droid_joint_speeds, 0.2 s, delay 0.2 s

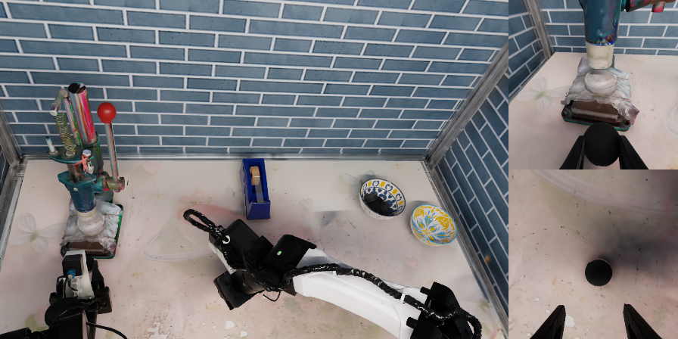R joints 49 130 108 -49 5 14, 356 71 60, 28 19 -94, 54 -84 -1, 56. L joints 12 110 22 74 8 1, 406 368 64, 97 6 -24, 7 -100 1, 33. Camera 3 194 888, 61 -19 -77, -12 -98 14

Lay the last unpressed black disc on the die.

[-0.01, 0.00, 0.00, -0.02, -0.02, -0.02, 0.41, -0.01, 0.19, 0.34, -0.16, -0.01, -0.03, 0.79]
